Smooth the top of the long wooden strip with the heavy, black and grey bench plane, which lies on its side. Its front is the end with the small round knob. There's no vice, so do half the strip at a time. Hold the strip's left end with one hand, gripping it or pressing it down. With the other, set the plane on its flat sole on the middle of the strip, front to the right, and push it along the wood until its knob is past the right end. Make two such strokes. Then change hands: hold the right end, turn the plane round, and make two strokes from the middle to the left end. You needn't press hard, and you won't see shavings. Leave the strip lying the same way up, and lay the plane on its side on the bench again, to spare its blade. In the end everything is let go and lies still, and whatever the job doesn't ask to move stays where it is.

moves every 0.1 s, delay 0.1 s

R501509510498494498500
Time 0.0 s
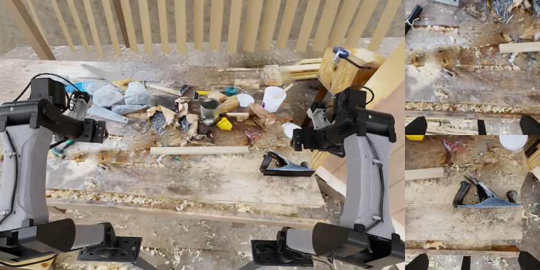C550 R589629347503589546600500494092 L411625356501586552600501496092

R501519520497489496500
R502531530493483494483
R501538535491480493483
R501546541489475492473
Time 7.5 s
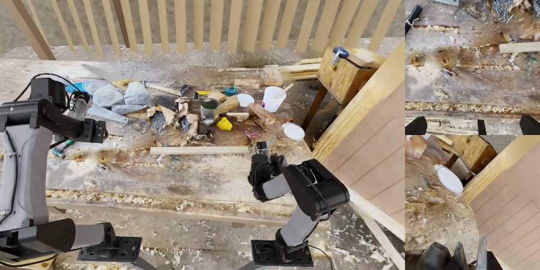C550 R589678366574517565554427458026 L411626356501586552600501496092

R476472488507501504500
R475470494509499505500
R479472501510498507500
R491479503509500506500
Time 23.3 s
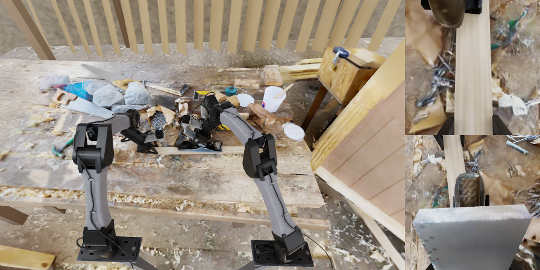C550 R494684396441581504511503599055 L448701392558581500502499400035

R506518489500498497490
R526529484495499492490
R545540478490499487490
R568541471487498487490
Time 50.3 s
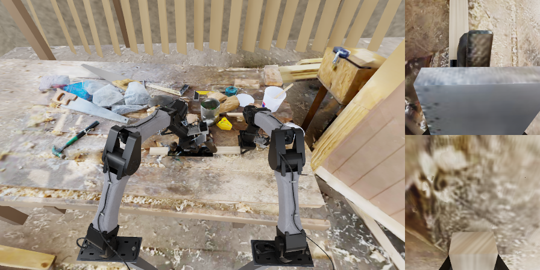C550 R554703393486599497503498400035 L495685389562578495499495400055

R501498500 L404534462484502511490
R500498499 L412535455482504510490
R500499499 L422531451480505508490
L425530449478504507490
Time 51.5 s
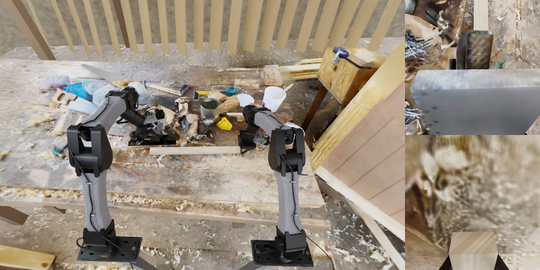C550 R554703393486599498503498400035 L454669396561579506503505400055

L506534469475501497490
L505539467474501498490
L505539470475501498490
L505538474477501498490
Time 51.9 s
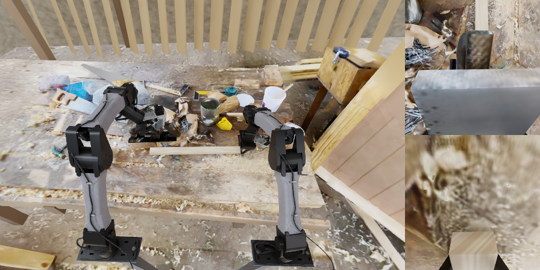C550 R554703393486599498503498400035 L454666395562578505503504400055

L505537476478501498490
L504534478481501499490
L504526480484501499490
L503513484489501499490
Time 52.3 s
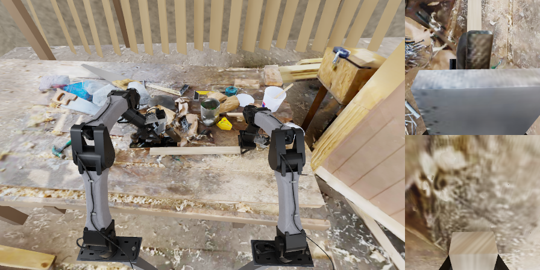C550 R554702393486599497503498400035 L455674393563578496503493400055

L502500489493500499490
L501494493497500499490
L500493495
L500494496
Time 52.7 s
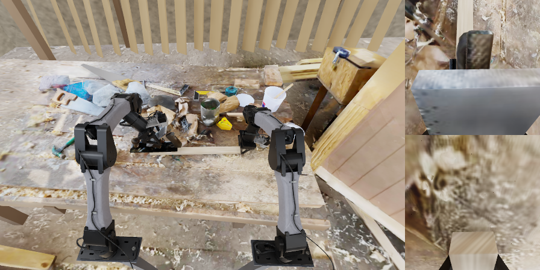C550 R554702393486599497503498400035 L455677390562578491502486401055

L500494497
L501494499
L501494500
L501494501
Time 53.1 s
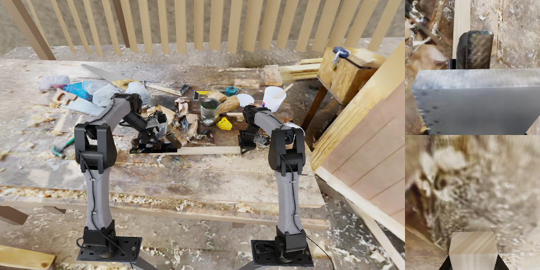C550 R554702393486599497503498400035 L455677389562578489502484401055

L501494501
L501495501
L501495501
L501495502
L501495501
L501495501
L501495501
L501495501
R500500500500500500530 L486493509509497501490
R500500500500500500530 L471491517517494503490
R500500500500500500525 L448487523526490507490
L426483527534486510490
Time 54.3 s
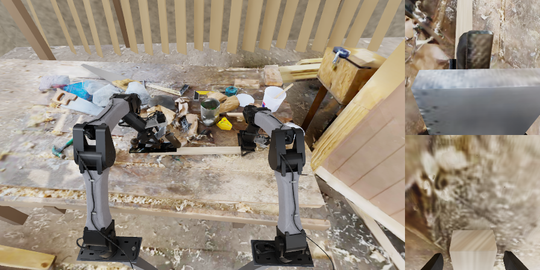C550 R554702393486599497504498400063 L453677390562578493504488401055

L411479531538483514490
L405479535540482517490
R501482497 L408480537541483519490
R502464494499501499500 L412480540542485520490
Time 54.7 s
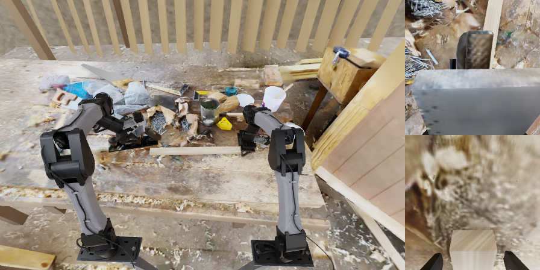C550 R554702393486599497504498400063 L429671391556579523523511403055

R505453498505500499500 L414478541543485520490
R508450503511499498500 L413472543545485521490
R514454495518499498500 L413466543546485523490
R520461487522499497500 L409458544548485524490
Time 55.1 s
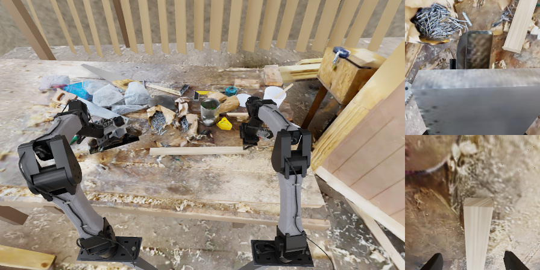C550 R554687394486599506505506400063 L407673392545576546538531413055

R523470478522500497500 L418467544544487525490
R523470484524501498500 L427476544540489524490
R515482493518501499500 L449487543535494523490
R509493499512501500500 L467497541529497521490
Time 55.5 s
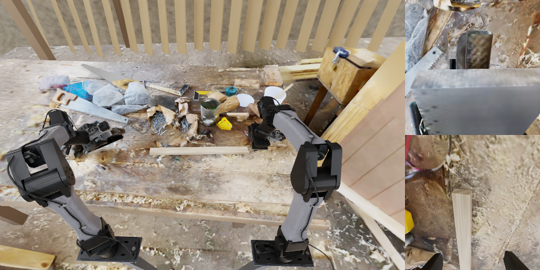C550 R560673381487597522505523403063 L389677393532571562547545424055

R503507505504501500500 L475491542529499521490
R501517504498501500500 L475484542530499523490
R501517505 L473483538533497527490
R501516505 L472482534536496530490
